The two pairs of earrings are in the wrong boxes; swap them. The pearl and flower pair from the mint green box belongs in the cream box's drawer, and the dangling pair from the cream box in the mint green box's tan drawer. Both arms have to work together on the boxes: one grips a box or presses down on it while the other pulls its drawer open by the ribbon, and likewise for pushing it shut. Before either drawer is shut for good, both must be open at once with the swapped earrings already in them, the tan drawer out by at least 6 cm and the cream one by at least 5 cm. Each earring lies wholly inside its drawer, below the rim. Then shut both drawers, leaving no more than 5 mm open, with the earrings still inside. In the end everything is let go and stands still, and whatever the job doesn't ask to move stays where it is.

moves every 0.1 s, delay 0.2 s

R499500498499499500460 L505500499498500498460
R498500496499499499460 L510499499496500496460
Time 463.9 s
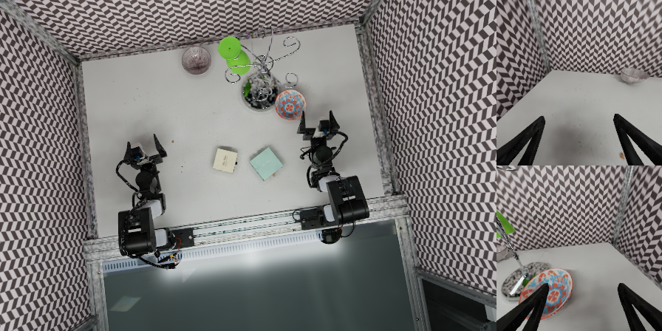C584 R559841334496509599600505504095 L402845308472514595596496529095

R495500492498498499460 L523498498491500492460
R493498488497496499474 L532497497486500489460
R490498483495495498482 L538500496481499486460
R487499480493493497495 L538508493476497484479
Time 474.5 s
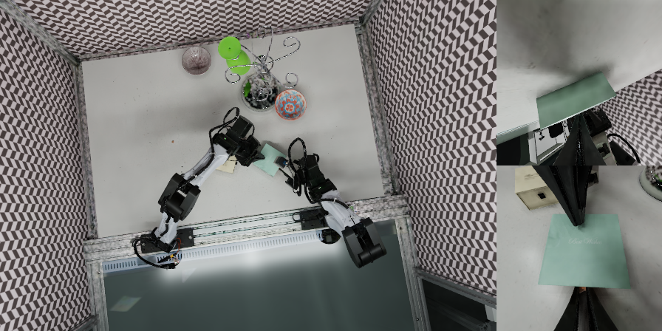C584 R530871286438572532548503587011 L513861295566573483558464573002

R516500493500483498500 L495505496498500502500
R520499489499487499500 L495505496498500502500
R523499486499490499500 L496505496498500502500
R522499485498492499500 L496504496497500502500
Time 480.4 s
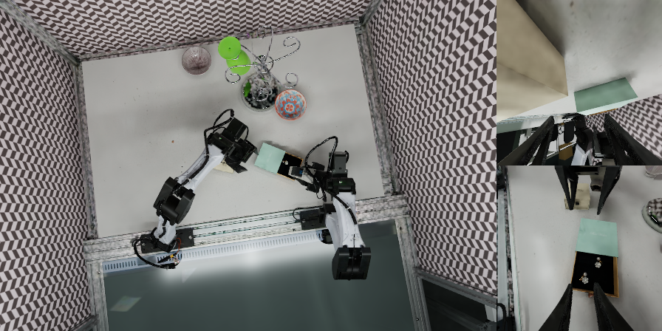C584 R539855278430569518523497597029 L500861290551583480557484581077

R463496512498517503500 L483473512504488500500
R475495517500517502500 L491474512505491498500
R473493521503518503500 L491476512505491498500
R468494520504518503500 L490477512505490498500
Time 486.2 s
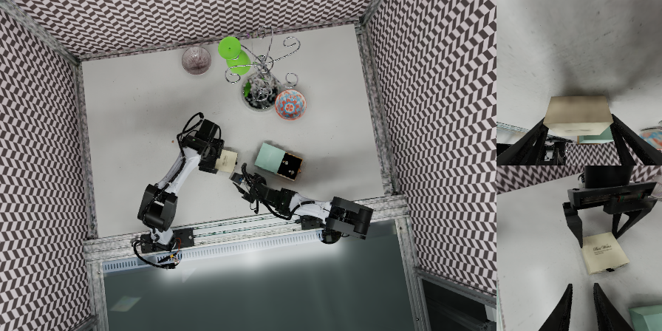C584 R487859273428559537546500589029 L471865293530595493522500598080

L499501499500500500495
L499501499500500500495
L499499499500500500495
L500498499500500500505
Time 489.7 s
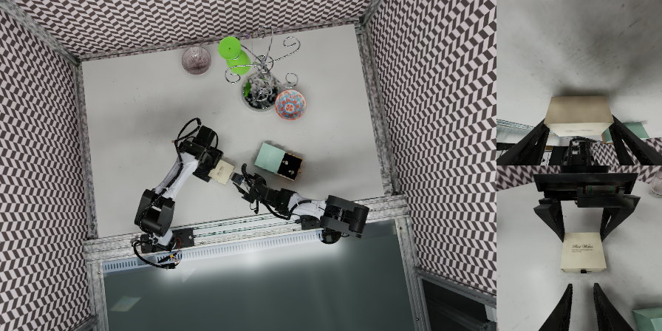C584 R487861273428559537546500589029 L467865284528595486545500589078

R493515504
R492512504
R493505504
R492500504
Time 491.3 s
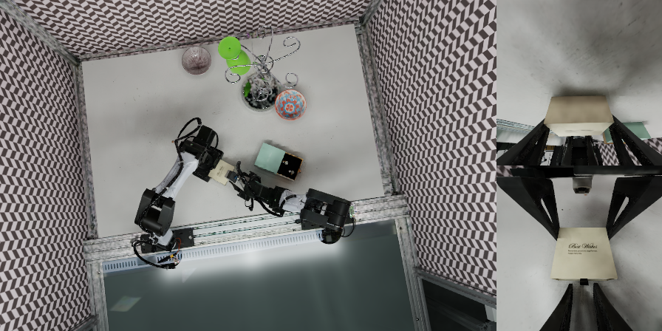C584 R482869276429560537547501589026 L467865284527595486546500589078

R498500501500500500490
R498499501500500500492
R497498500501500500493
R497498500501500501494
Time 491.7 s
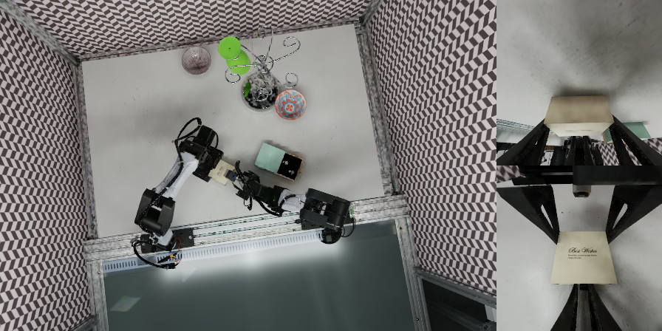C584 R482868276429560537547501588013 L467865284527595486546500589078

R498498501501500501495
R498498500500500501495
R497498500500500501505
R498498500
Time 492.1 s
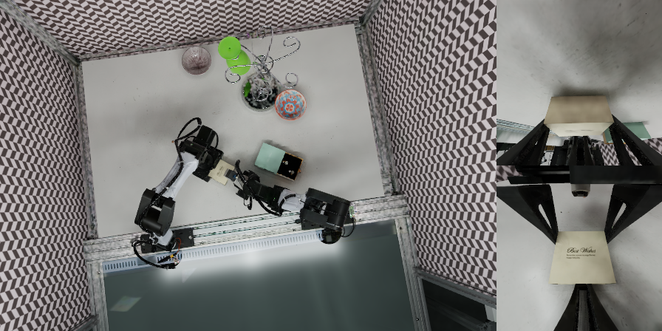C584 R482868277429560538547501588011 L467865284527595486546500589078

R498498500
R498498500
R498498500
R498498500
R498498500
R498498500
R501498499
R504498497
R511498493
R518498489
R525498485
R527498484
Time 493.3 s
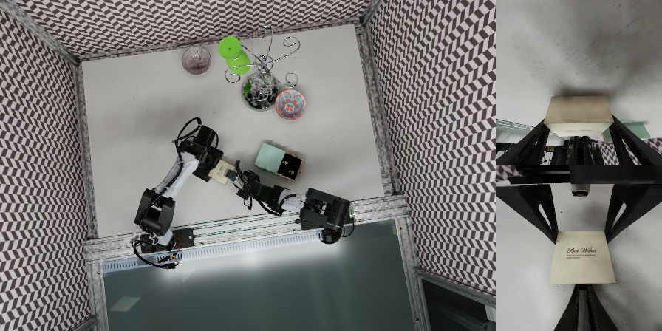C584 R482868276429560538547500588011 L467865284527595486546500589078

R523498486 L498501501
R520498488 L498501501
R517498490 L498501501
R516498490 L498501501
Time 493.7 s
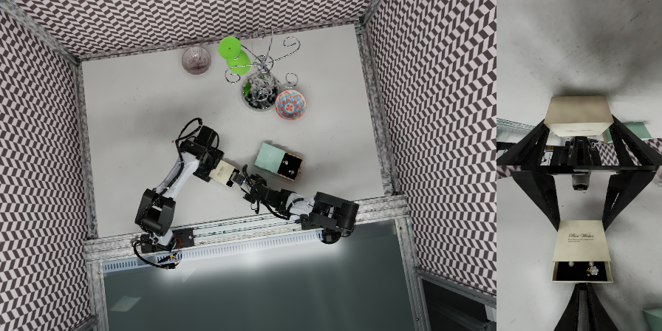C584 R489868273429560538547500588011 L468865284527595486546500589078

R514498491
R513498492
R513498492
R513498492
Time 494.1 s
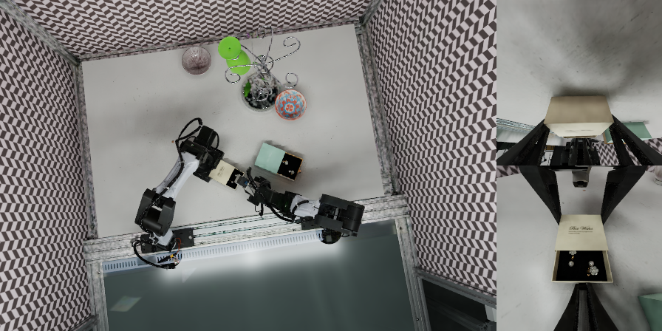C584 R492868271429560538547500588011 L468865284527595485546501589078

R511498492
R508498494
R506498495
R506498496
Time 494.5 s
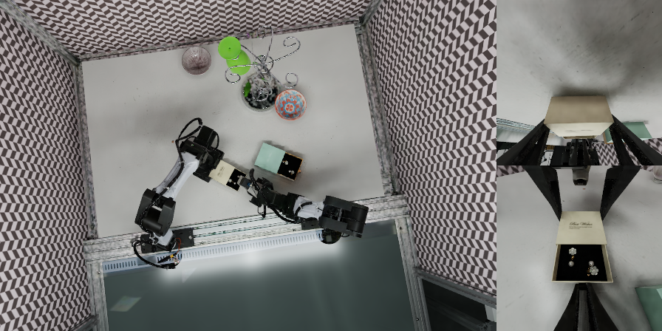C584 R494868270430560538547500588011 L468865284527595485546501589078

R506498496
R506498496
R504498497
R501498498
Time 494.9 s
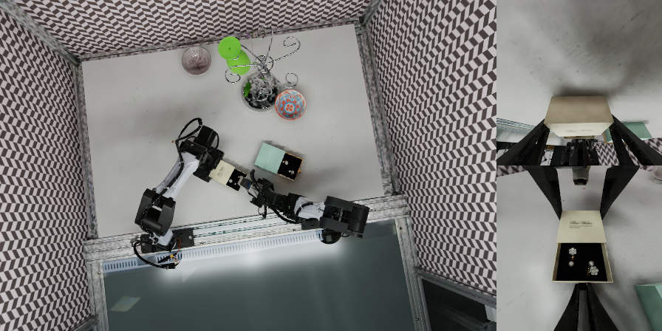C584 R495868270430560538547500588011 L468865284527595485546500589078

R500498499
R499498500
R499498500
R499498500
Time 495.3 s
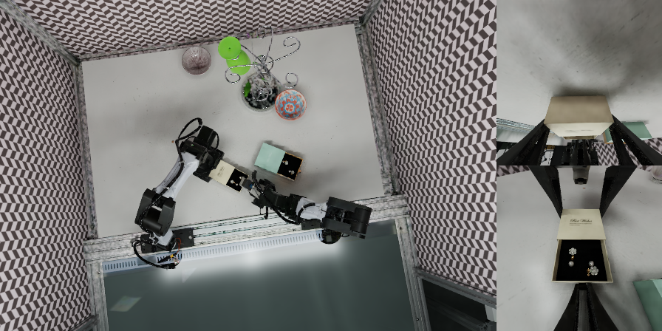C584 R496868269429560538547500588011 L468865284527595485546500589078

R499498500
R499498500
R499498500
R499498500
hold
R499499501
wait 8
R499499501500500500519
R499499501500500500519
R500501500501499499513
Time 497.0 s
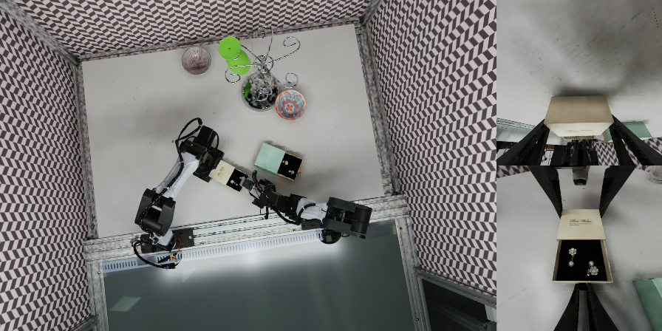C584 R496868269429560538547500588011 L468865284528595485546500589078

R504506499500499496500
R505508499500499495500
R505508499500499495500
R506505498500499495500 L500500501501500500517
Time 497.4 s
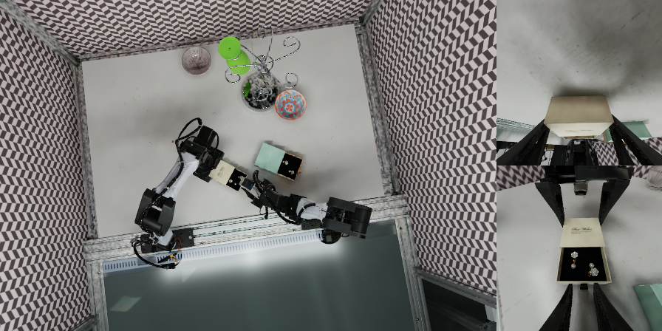C584 R494866269426556538547502588028 L468865284528595485546500589078

R507500497500499496500 L500500501501500500516
R509490496501499497500 L500499501500500500511
R511483495 L501497502
R511483495500500496500 L501495502
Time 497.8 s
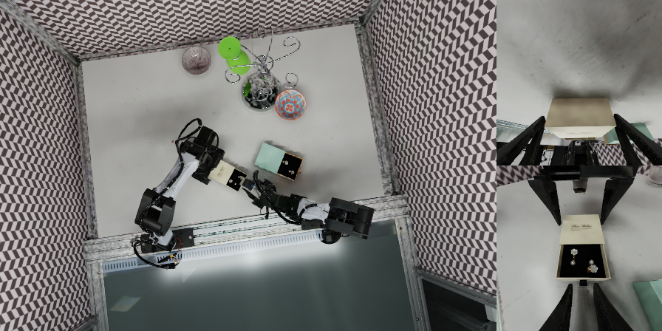C584 R495866269428558538547502588028 L467866283527595485546501589093

R509488495499499494500 L501493502
R506496498497500489500 L501490502
R505502500495500485500 L501486502
R503505502491500480500 L501482502
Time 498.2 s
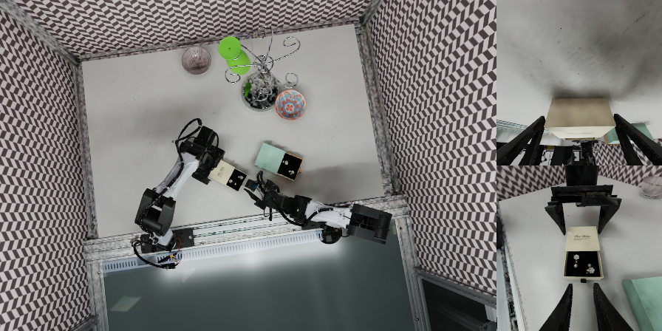C584 R497857268425555538547503588028 L467866284527595485546500589093

R503507503488500476500 L501479501
R504512503486500472500 L500478502
R507517500485500470500 L499478501
R510520498484499469500 L496478505
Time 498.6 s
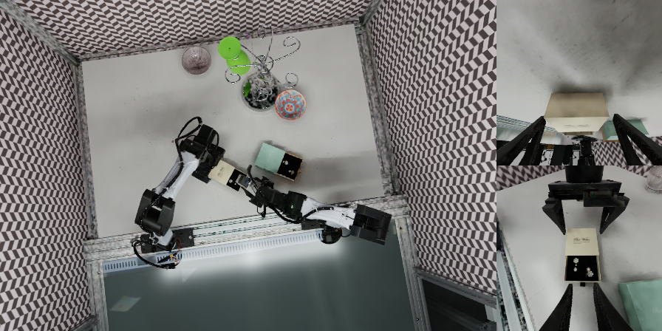C584 R494853270434567534547502588028 L468863285527595485546501589093

R512519498484499469500 L493478509
R513517498484500469500 L487478516
R513515497484499469500 L483480520
R514515496485499471500 L480485521
